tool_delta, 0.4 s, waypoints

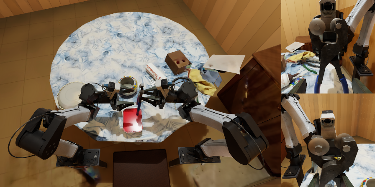R 28 622 317, -100 -5 1, 1 4 100, 32. L -25 643 317, 100 -6 0, 0 -1 -100, 65. Camera 867, 2 89 46, 100 -2 0

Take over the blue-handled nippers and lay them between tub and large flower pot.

R505500500499501498489 L500500500500500500501
